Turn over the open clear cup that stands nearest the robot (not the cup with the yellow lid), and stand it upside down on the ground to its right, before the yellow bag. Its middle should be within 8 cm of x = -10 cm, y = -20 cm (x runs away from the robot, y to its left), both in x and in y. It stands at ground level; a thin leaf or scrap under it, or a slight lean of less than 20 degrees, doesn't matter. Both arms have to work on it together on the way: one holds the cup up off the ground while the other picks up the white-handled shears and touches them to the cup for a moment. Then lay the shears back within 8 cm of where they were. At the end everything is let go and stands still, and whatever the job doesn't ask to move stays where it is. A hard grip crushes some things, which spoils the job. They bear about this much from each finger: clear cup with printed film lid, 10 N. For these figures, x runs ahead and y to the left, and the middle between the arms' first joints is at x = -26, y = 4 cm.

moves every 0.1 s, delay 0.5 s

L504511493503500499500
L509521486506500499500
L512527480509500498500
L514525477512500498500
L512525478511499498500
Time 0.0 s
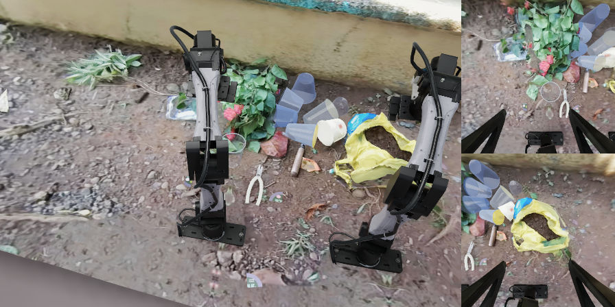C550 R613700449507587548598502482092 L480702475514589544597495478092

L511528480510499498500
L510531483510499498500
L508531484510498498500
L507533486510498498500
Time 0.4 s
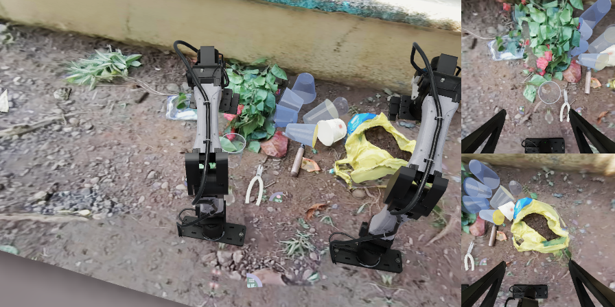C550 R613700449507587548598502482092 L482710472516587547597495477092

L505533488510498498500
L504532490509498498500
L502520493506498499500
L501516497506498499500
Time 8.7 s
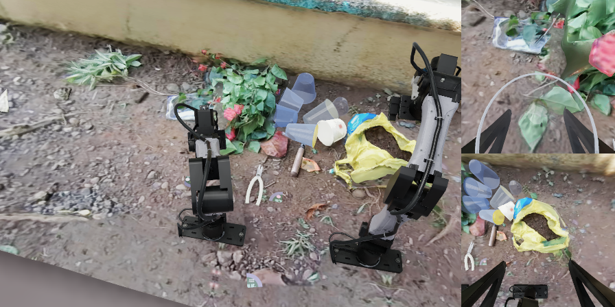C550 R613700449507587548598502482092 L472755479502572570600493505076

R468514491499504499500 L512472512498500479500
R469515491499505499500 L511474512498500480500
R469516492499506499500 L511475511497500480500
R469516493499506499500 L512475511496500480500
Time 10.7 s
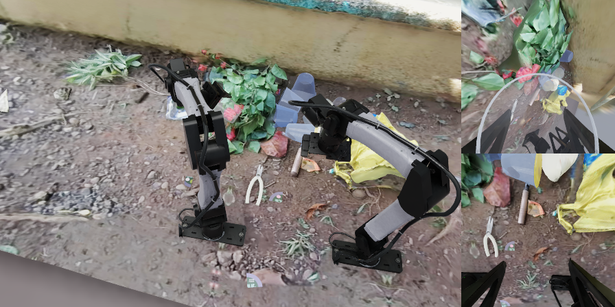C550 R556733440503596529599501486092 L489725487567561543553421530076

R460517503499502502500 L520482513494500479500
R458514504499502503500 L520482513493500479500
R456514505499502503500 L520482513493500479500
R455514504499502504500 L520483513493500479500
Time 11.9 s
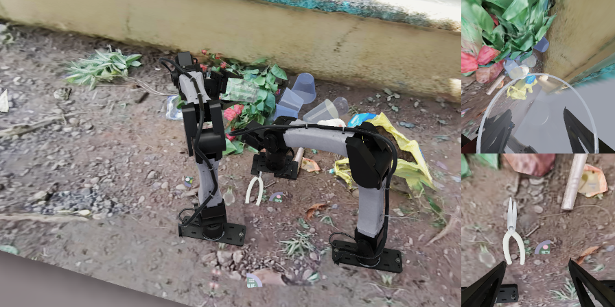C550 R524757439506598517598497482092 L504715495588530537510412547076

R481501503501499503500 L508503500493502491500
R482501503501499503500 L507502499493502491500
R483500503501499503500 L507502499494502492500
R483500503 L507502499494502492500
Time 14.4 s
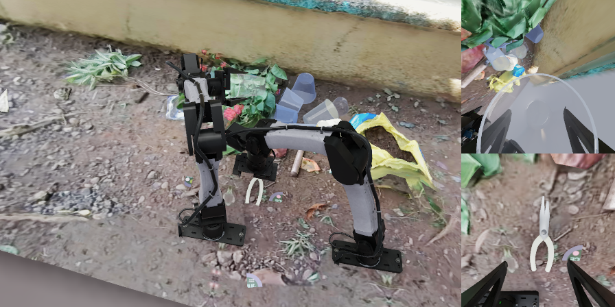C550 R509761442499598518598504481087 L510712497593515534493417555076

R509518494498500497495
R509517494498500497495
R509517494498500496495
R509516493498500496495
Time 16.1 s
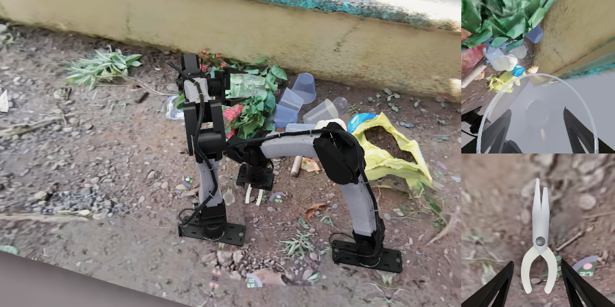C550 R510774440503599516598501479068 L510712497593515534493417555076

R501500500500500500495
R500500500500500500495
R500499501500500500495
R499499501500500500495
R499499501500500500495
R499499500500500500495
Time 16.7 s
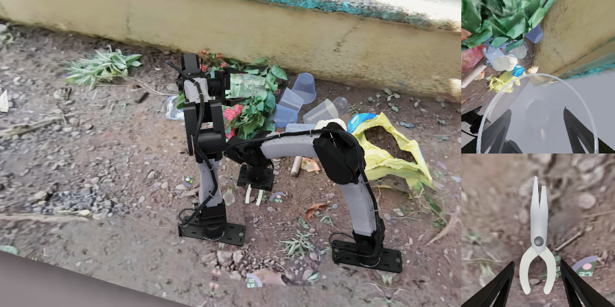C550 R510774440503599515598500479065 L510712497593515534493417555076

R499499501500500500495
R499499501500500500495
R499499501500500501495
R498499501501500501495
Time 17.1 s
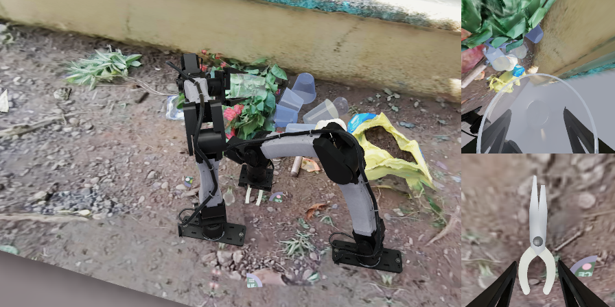C550 R511774440503599515598500479058 L510712497593515534493417555076

R499499500500500500495
R499499501501500500495
R499499501501500500495
R500499501501500500495
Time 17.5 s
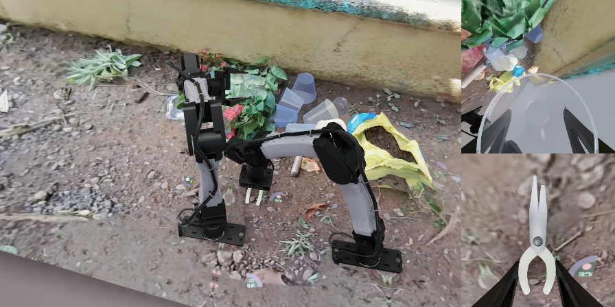C550 R511774440503599515598500479050 L510712497593515534493417555076

R502486502501501500509
R505473502
R512454507503501505500
R516437513506502511500
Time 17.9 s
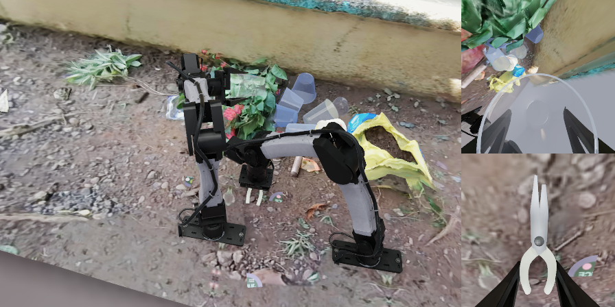C550 R510774440503599515598500479046 L510712497593515534493417555076

R522423521509504516500
R527422523509504517500
R526430525508503515500
R522435526507501514500
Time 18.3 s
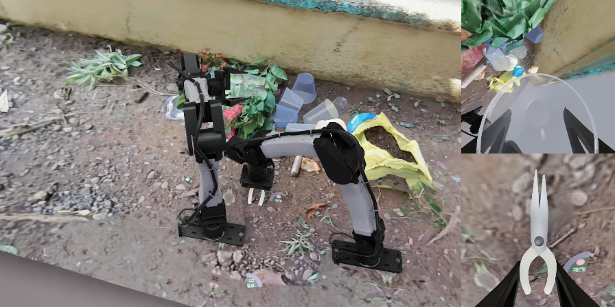C550 R512773439506599513598497479047 L510712497593515534493417555076

R510433531508501515500
R501426535510500517500
R491424536511501518500
R486427536510501518500
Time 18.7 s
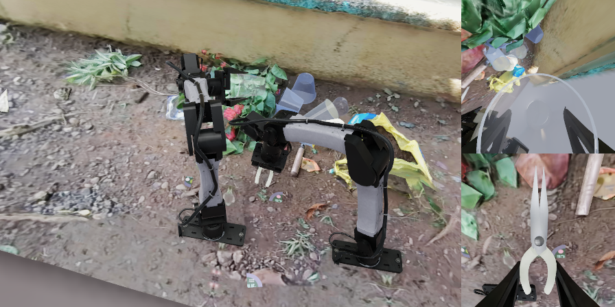C550 R519751446494598520595512472047 L510712497593515534493417555076

R475438535508501517500
R468450534506501515500
R475471521503500510500
R488484508502501506500
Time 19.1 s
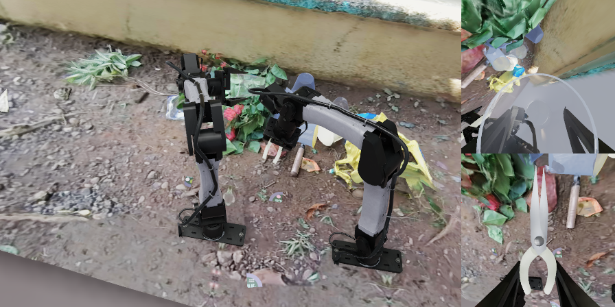C550 R523732458483595527591526468047 L510712497593515534493417555076

R497491500500500503500
R499491499
R498492500501500503500
R498493500
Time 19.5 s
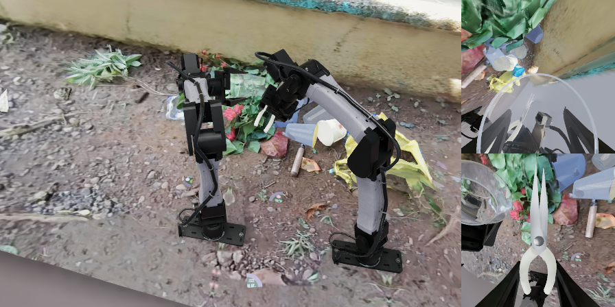C550 R515712470468587537585543469047 L510712497593515534493417555076

R499494500
R499494500
R500495500
R500495500
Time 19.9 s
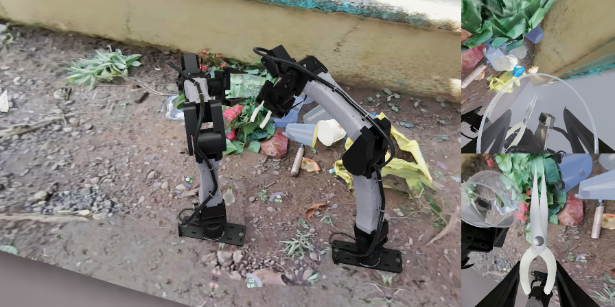C550 R514710471467587537584545469047 L510712497593515534493417555076

R501495500
R501496500
R501496500
R501496500
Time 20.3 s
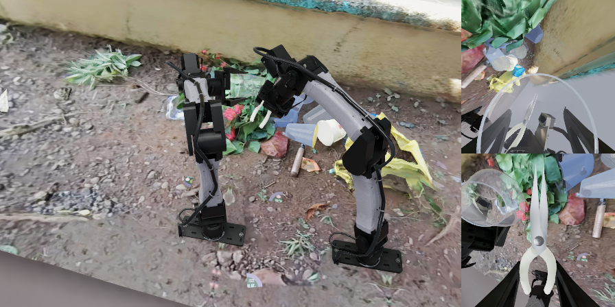C550 R514710471466587536583546468047 L510712497593515534493417555076

R502496499
R502496499
R502497499
R501497499
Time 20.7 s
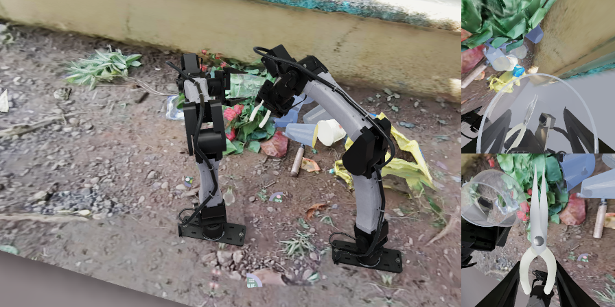C550 R513710471465586537583546469047 L510712497593515534493417555076

R501497499
R501498499
R501498499
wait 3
R500502500
hold
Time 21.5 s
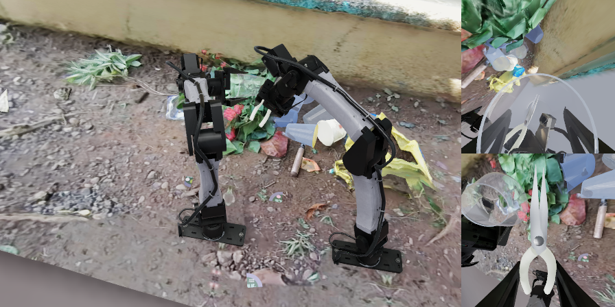C550 R513709471465586537583547469047 L510712497593515534493417555076

R500502500
R500502500
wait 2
R494502501500500499506
R490503502
R486503503
R489509504
R487516504498500497500
R486518504498499496500
R485516505498499496500
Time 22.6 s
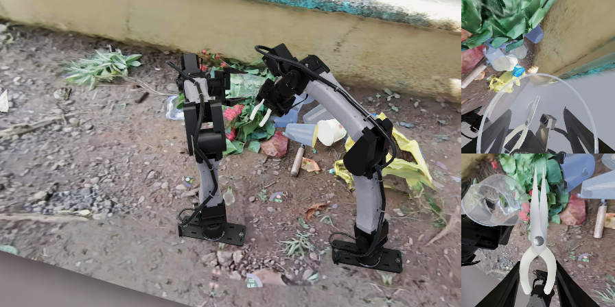C550 R513707471464585538582548469046 L510712497593515534493417555076

R485515504498499496500
R485515505499500497500
R488515503499500497500
R490514502499500497500
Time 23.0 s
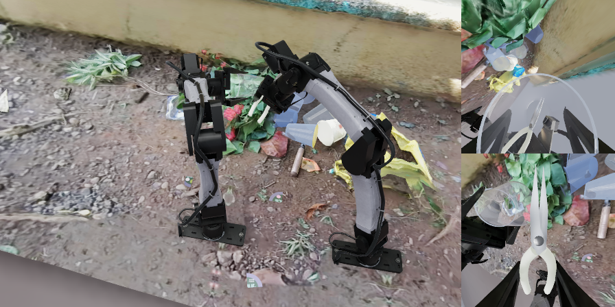C550 R512705472463584539581550469046 L510712497593515534493417555076

R492513503499499497500
R492514503499499496500
R492513503499499496500
R492514502499499496500
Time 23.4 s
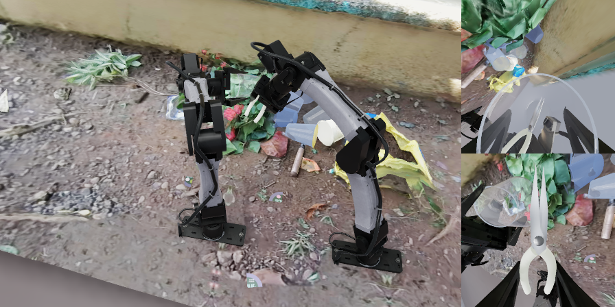C550 R509706473463584539581550469046 L510712497593515534493417555076

R494513501499499497500
R497508500
R498504500
R499504500
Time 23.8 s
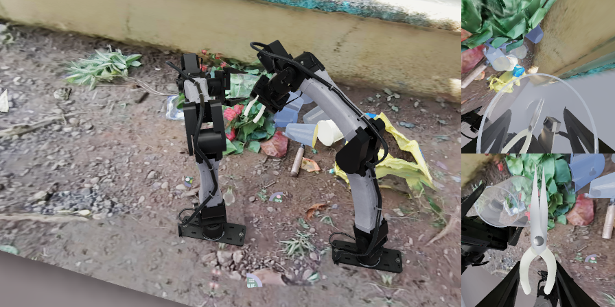C550 R509706473463584539581550469046 L510712497593515534493417555076

R499504499
R499504499
R499504499
R499502499
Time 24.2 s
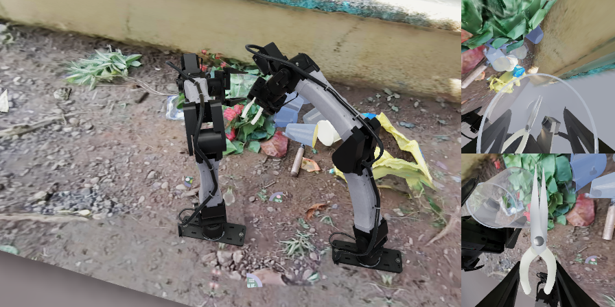C550 R508709474465585539582548469046 L510713497593515534493417555076

R499501498
R499500498
R499499498
R499497498
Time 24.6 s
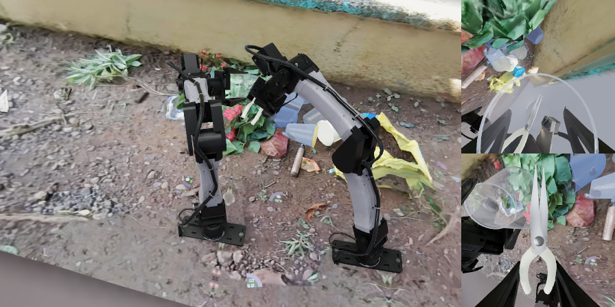C550 R508709474466586539582547468046 L510713497593516534494417555076

R499497499
R499497499
R499497499
R499497499
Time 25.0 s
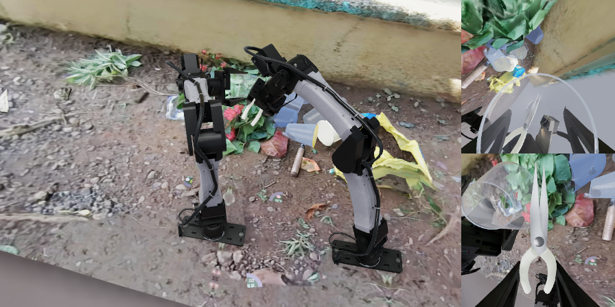C550 R508710474466586538583547468046 L510713497593516534494417555076

R499497499
R510498493
R520498487
R529504478498499497500
R535504475498499495500
R534504478500499494500
R529513479499499493500 L500502501
R525520479499499492500 L500502501
R524524480499500491500 L500502501
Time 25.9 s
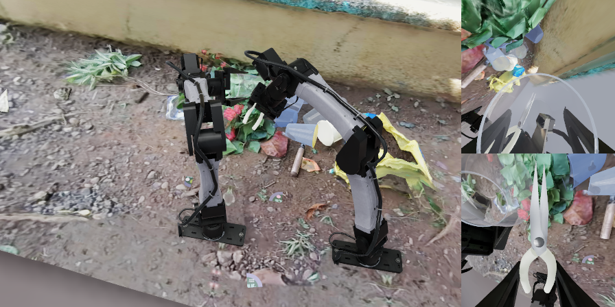C550 R509714471467587535584545469046 L510712497593515534493417555076

R519527479499499490500 L500502500
R515527480500499489500 L500502500
R512527481501500489500 L500502500
R508529483501500489500 L500502500
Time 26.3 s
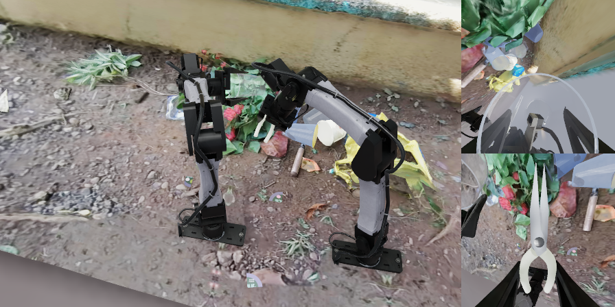C550 R517719462471591529588537471046 L510712497593514534493417555076

R506530485501501489500
R504530487500502490500
R501534490500502489500
R497539492499502487500
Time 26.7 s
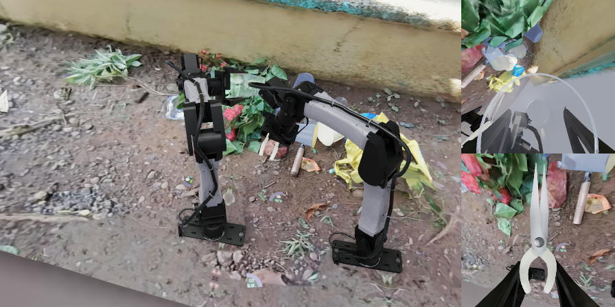C550 R520731453479595522593527474046 L510712497593514534493417555076

R496544493498503486500
R495546495498503487500
R494544498500504490500
R496541499501504491500
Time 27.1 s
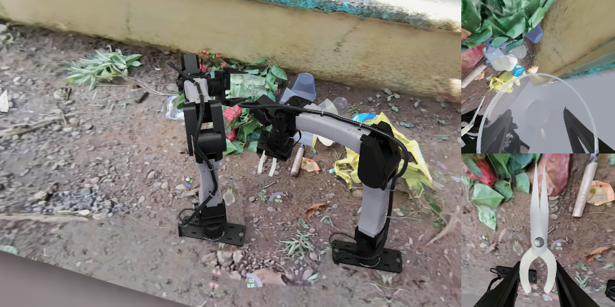C550 R518741445486597519596518479046 L510712497593515534493417555076

R502531500501505492500
R506527502502505493500
R507525505503506495500
R508526505503506495500
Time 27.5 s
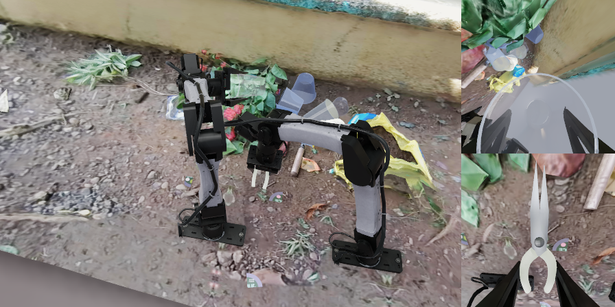C550 R513754441495599514598508483046 L510713497593515534493417555076

R510525503502505494500
R510522503502505494500
R510519503502505494500
R510518504502505495500
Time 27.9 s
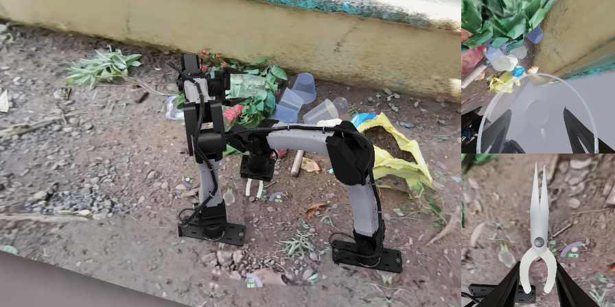C550 R509762439497599514599505483046 L510713497593515534493417555076

R510518504502505495500
R511517504502505495500
R511517503502505495500
R511514503502504495500
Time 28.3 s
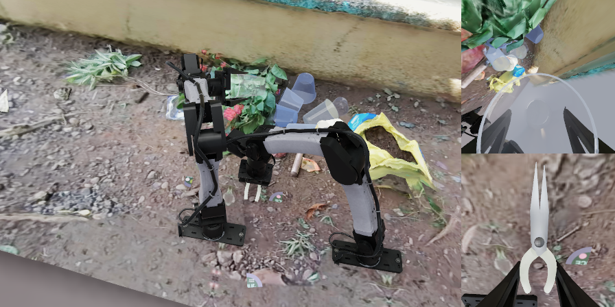C550 R508768439498599514598504483046 L510713497593515534493417555076

R512511503502504495500
R512509504502504495500
R512509504502505495500
R511509504502505495500
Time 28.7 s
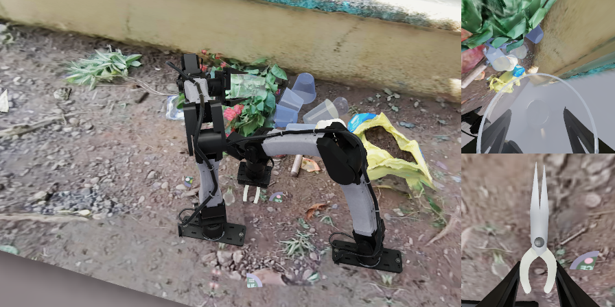C550 R508771439498599514598505483046 L510713497593515534493417555076

R511509504502505495500
R510507503502504496500
R507504503502503497500
R504501503
R502500503
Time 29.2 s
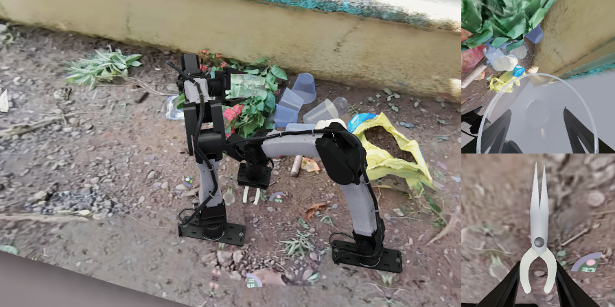C550 R508772439498599514598504482046 L510713497593515534493417555076

hold
hold
hold
R500500500499500500522
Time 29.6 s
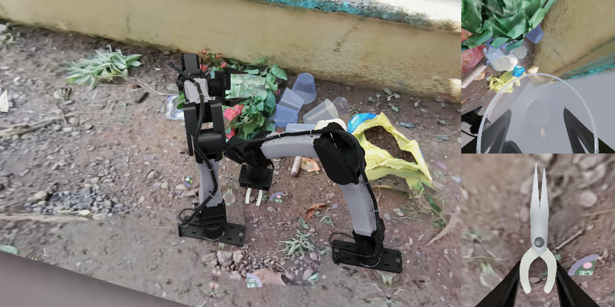C550 R510774440503599515598501480046 L510713497593515534493417555076

R500500500499500500522
R499500499499499500512
R499500499
hold
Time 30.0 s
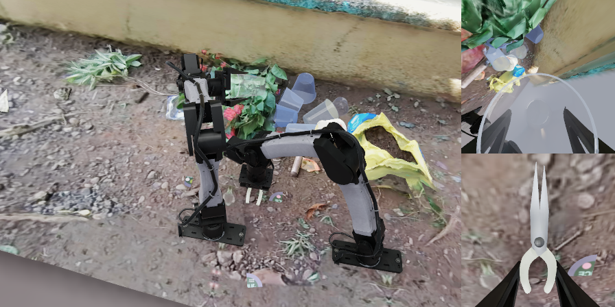C550 R510774440503599516598500479046 L510713497593515534493417555076

hold
R501484500
R502468501
R504453505506495507500
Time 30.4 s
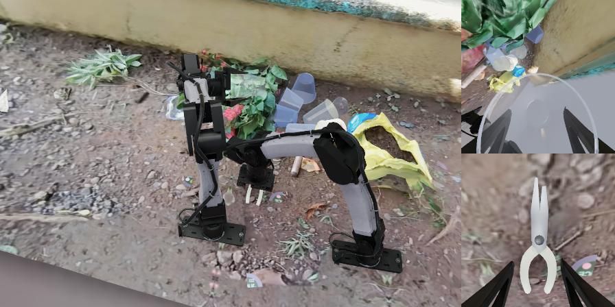C550 R510774440503599516598500479068 L510713497593515534493417555076

R505443511512491515500
R515437515516487518507
R522440518517485517507
R526449520516484515512
R527455520515482513509
R524457521515481513513
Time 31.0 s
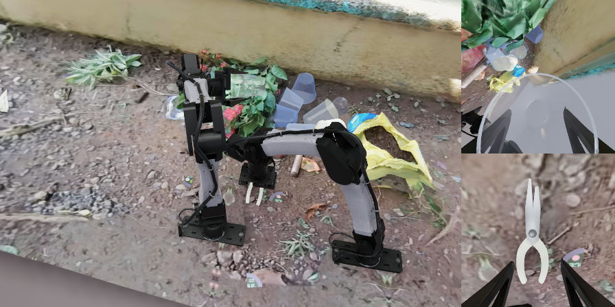C550 R512768439504599516598499481068 L510713497593515534493417555076

R520457522515480514509
R515458523515479515500
R512460523515478515500
R508460523515477515500
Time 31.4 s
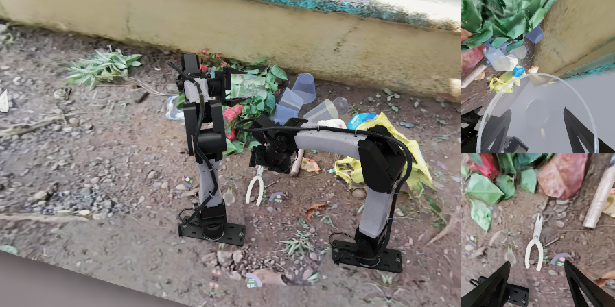C550 R518750446481593533597522494081 L510713497593515534493417555076

R504460522516476515500
R499459522516476516500
R495456523517476516500
R490453525517476517500
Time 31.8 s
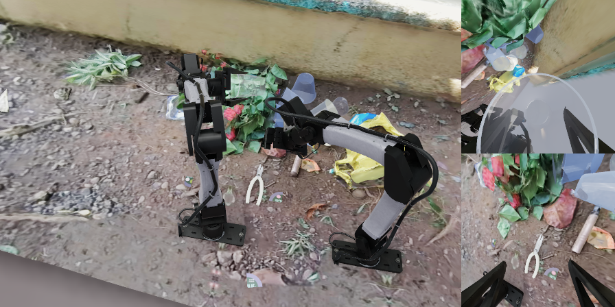C550 R526736457463581545593536511091 L510713497593515534493417555076

R486451529518476518500
R482454529518477518500
R479456527518477518500
R478463517514480514500
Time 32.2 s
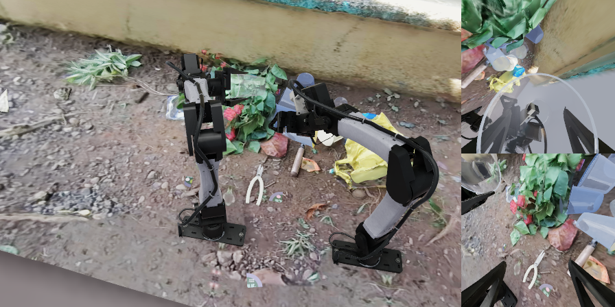C550 R530726468445567549584546531091 L510713497593515534493417555076

R481471507510483511500
R484475501508487509500
R488477501508490507500
R491479502507492506500
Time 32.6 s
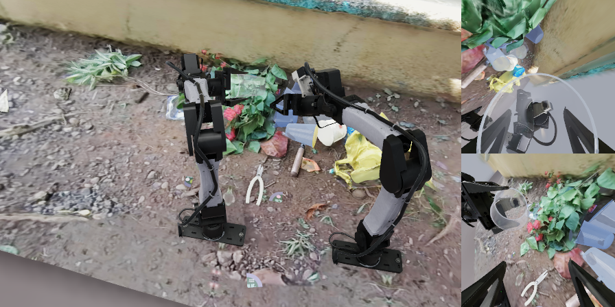C550 R528715481427547549568551552091 L510713497593515534493417555076

R492480502506493506500
R492481502506493505500
R492482502506493505500
R493482502506494505500
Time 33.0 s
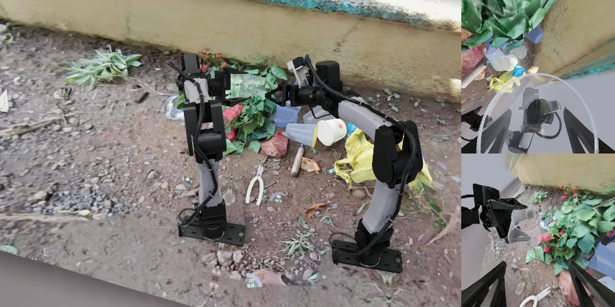C550 R523709485417536543556552565091 L510713497593515534493417555076

R495483500505495504500
R497485498503496503500
R498485497503496503500
R498486497503496503500
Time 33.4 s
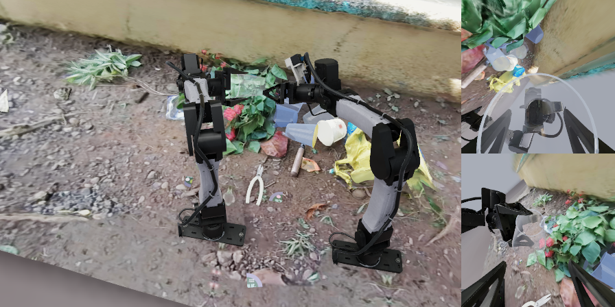C550 R521708487414531541552551569091 L510713497593515534493417555076

R498486497503496503500
R498486497503497503500
R499488498502497502500
R500492499
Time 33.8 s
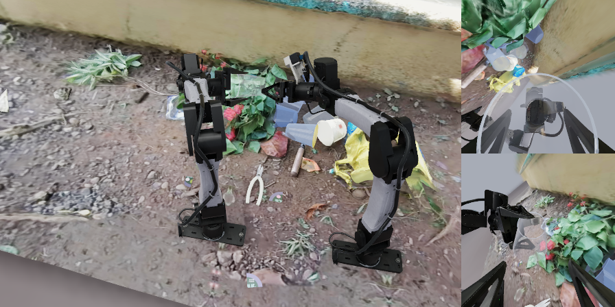C550 R520707488413529540550551570091 L510713497593515534493417555076

R501495499
hold
R500502499
hold
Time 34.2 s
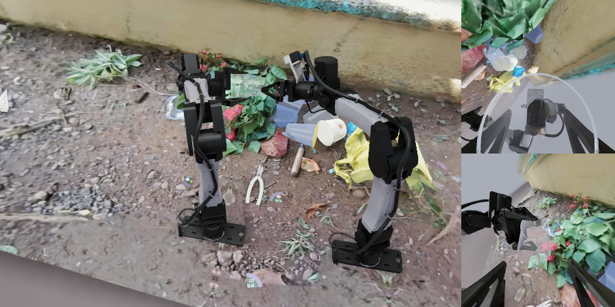C550 R520705487412527539547550572091 L510713497593515534493417555076

hold
hold
R491503504500500500495
R484505507500499500495
